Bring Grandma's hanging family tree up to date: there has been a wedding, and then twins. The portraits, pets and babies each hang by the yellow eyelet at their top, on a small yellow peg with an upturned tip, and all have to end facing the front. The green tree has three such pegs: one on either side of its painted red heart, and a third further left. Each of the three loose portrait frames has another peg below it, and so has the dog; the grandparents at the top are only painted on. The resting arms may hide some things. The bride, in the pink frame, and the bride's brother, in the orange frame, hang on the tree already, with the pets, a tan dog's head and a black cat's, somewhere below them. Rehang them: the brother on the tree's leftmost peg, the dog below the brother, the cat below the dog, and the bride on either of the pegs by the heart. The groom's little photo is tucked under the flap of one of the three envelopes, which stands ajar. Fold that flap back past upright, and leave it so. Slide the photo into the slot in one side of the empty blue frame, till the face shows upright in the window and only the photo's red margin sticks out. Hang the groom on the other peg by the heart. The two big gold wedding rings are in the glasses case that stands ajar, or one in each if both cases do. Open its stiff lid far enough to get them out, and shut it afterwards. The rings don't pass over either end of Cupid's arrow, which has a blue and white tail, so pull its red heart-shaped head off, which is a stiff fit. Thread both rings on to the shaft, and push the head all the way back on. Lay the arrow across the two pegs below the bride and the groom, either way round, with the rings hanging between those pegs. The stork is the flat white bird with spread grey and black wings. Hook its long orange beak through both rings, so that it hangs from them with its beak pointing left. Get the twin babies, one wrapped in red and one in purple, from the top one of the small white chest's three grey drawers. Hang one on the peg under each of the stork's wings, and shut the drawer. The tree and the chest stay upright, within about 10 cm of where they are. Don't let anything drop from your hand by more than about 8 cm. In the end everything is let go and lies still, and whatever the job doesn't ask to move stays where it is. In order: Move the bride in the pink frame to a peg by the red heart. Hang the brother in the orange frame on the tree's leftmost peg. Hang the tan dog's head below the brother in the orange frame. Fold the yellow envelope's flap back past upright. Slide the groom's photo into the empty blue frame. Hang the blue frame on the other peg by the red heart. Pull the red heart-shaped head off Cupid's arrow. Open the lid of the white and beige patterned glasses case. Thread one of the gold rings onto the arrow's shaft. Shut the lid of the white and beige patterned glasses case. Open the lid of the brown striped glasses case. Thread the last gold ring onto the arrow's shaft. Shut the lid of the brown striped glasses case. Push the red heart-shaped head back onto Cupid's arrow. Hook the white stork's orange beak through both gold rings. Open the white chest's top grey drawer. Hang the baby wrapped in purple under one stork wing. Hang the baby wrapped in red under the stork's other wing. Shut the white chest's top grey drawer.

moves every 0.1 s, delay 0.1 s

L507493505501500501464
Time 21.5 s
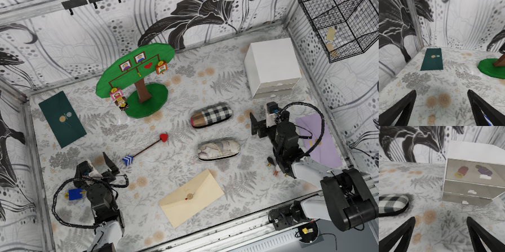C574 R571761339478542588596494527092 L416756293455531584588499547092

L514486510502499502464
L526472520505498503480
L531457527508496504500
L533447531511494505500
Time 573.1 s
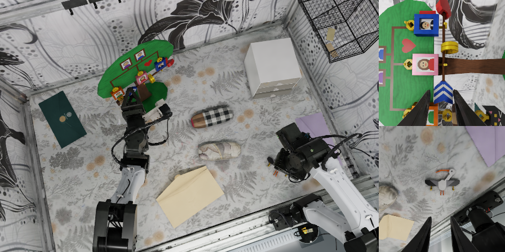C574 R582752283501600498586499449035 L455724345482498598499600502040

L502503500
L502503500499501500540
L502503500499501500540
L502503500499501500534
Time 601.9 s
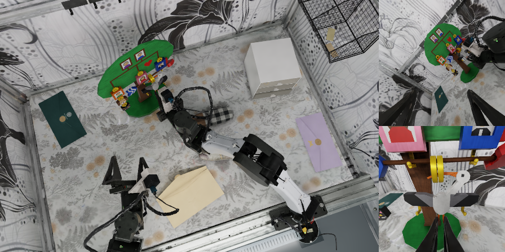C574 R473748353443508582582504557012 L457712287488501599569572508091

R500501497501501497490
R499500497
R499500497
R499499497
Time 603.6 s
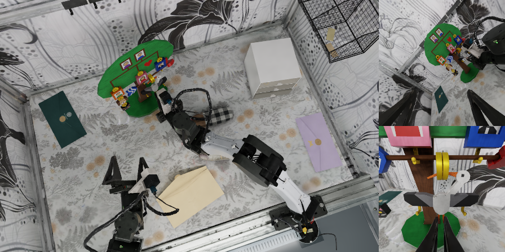C574 R473749352444509582583501556014 L457712287488501599569572508091

R501499500500500501520
hold
hold
hold
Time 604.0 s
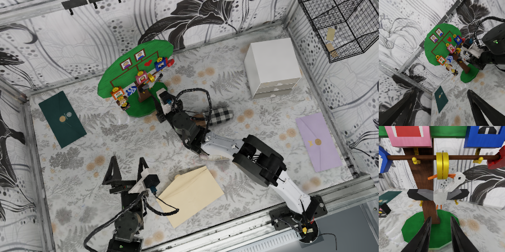C574 R473749352444509582583501556036 L457712287488501599569572508091

R502499499500503501500
R503498498500505501500
R503497496501506501500
R503498494501507500500
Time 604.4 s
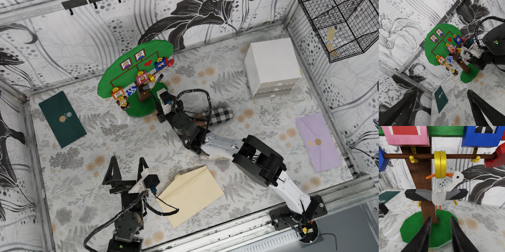C574 R473749352445509583584501555036 L457712287488501599569572508091

R503497494501507500500
R504497496500508501500
R505496496500508501500
R506495496501508501500
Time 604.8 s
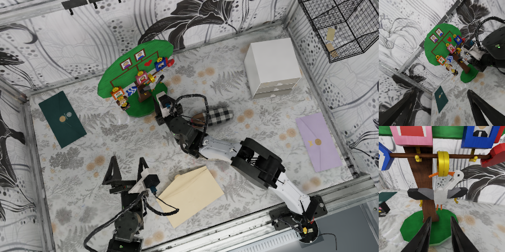C574 R474749350451508587587500549036 L457712287488501599569572508091

R510491489500506501500
R513487485500504501500
R512483485
R510469487502502504500
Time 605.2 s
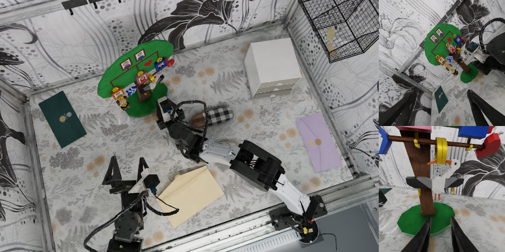C574 R476753347456511589589497545036 L457712287488501599569572508091

R508463489503501506500
R507467490503501506500
R506472491502500505500
R505476492502500504500
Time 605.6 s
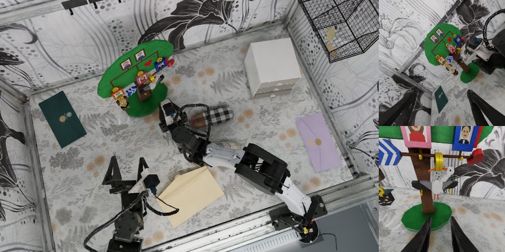C574 R479749343457511590590497544036 L457712287488501599569572508091

R505477492501500504500
R505475492502500504500
R505474492502500505500
R503476494502500505500
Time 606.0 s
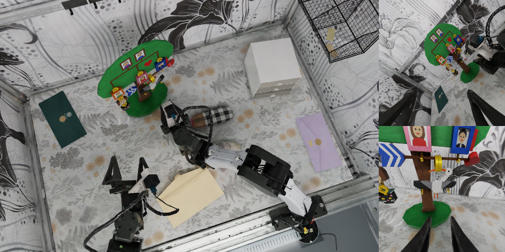C574 R481748341457511590590497544036 L457712287488501599569572508091

R501478496502500504500
R500480498501500504500
R501481498501500504500
R501481498501500504500
R500481498501500504500
R500481498501500504500
R500481498501500504500
R500481498501500504500
R500481498501500504500
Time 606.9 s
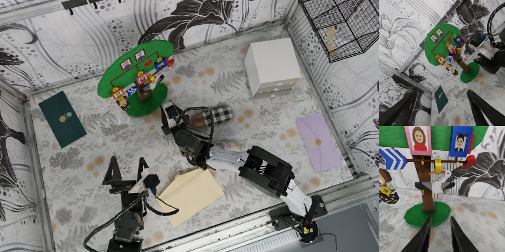C574 R481747340457510590590497544036 L457712287488501599569572508091

R500483498501500504500
R500489499
R500497500
hold
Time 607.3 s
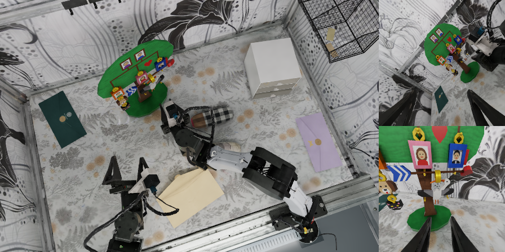C574 R481742340457507590590500544036 L457712287488501599569572508091

R500502500
R500502500
R500502500
hold
R500502500
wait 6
R512502501499501499509
R524502501498502498509
R537500501497503498505
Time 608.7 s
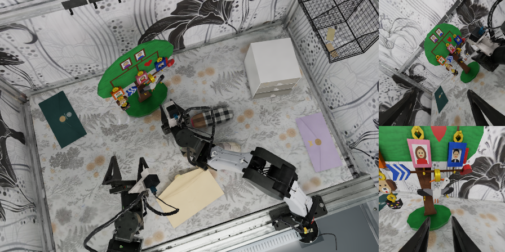C574 R482742340457508590590500544039 L457712287488501599569572508091

R543493503497503500500
R547490507497504501500
R535493507498503501500
R532498505497502500500
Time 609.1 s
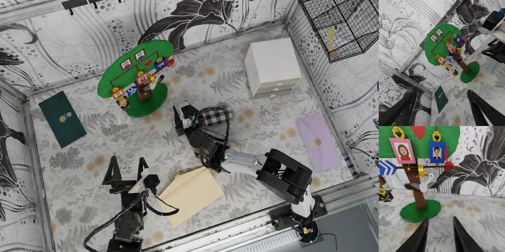C574 R496742339461512591592499540044 L457712287488501599569572508091

R534502503497502499500
R543504503496502498500
R536499505497502499500
R535497505497502500500
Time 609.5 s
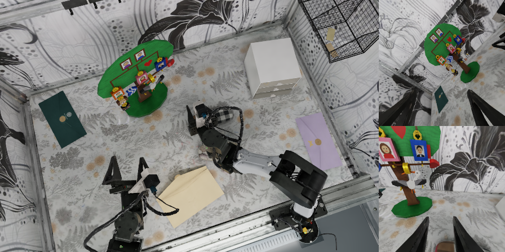C574 R508742339464515592593499537044 L457712287488501599569572508091

R535499503496501500500
R542504502495502498500
R534503503496502498500
R534502503496501499500
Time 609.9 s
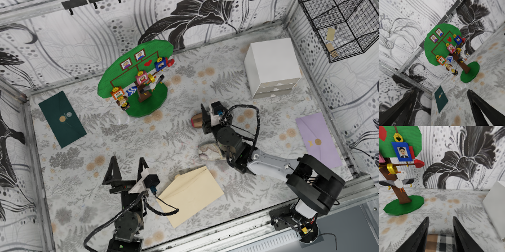C574 R520741339467518593594500533044 L457712287488501599569572508091

R536504502495501498500
R543506502494502498500
R534504502496501498500
R532505501496501498500
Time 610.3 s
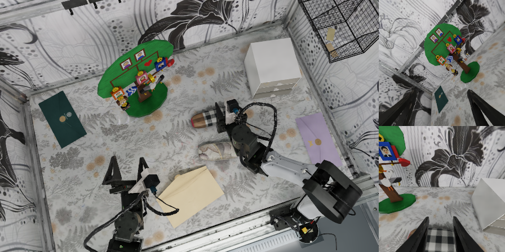C574 R533740340471521593596501530044 L457712287488501599569572508091

R534508501495500498500
R542508501494501497500
R534505501495501498500
R532505500495500497500
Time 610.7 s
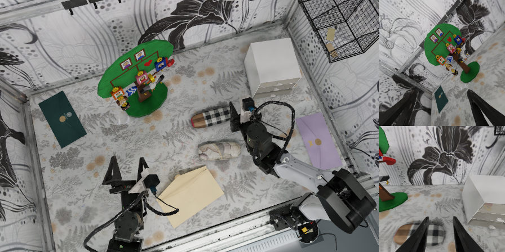C574 R545740340475524594597501526044 L457712287488501599569572508091

R533508500494499497500
R541510500493500496500
R532509500495500496500
R530508498495499496500
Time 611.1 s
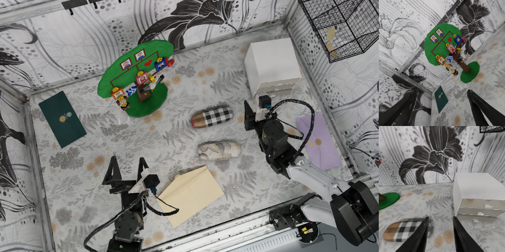C574 R558739341479527594598503521044 L457712287488501599569572508091

R532510498494498495500
R541510499493499495500
R532508499495499496500
R529509498494498496500
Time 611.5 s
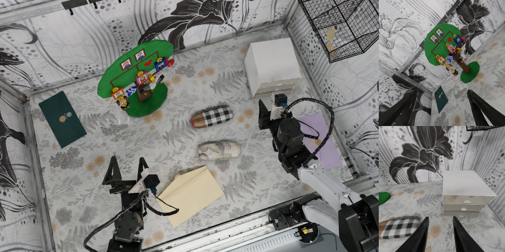C574 R569739341482530594598502518044 L457712287488501599569572508091

R530512498493497495500
R535511499493498496500
R524509498495497496500
R514511502495496497500
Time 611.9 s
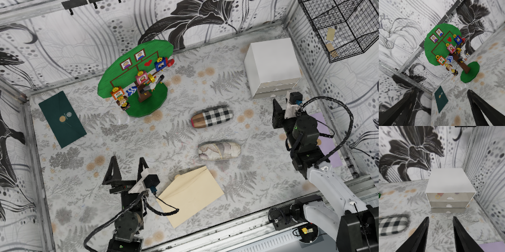C574 R583739341487534593599502514044 L457712287488501599569572508091

R510513505495496497500
R513513509496497497500
R512512510496498497500
R506508511498497498500
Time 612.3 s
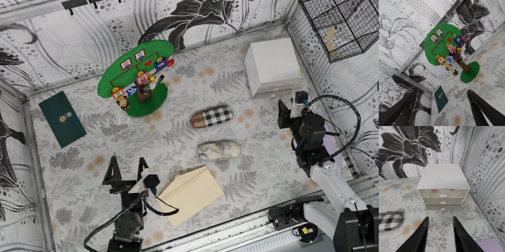C574 R587742341486538592599501514044 L457712287488501599569572508091

R501503513500497499500
R499500514502497499500
R499496516503497499500
R499494517504498499500
